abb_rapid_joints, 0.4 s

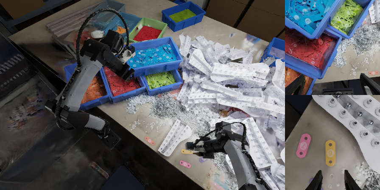R joints 19 104 71 -64 -22 -110, 253 -155 56, -24 31 -92, 79 62 1, 39. L joints 12 78 99 -85 7 11, 276 347 294, 45 -2 -89, -2 -100 1, 93. Camera -8 -3 823, 39 32 -87, 64 -77 0
T_ROB_R: MoveAbsJ [19.2,103.5,70.6,-64.4,-22.0,-110.2], vmax, fine, tool0;
T_ROB_R: g_MoveTo 38.8;
T_ROB_L: MoveAbsJ [11.8,77.6,98.5,-84.7,6.7,11.2], vmax, fine, tool0;
T_ROB_L: g_MoveTo 93.2;

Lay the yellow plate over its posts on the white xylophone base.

T_ROB_R: MoveAbsJ [19.8,104.3,67.3,-61.4,-22.7,-109.5], vmax, fine, tool0;
T_ROB_R: g_MoveTo 37.9;
